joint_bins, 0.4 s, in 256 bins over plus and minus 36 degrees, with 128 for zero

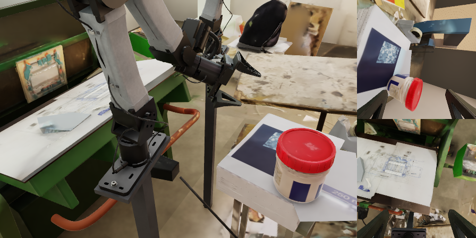R joints -12 77 98 -83 -5 -12, 279 -352 416, 48 0 -88, 2 -100 1, 92. L joints -103 80 24 13 52 -54, -193 53 196, -87 -27 -42, -40 -12 91, 92. Camera -283 706 559, 33 -75 -58, -93 -37 -4

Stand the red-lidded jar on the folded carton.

128 128 128 128 128 128 255 101 109 99 151 153 126 254
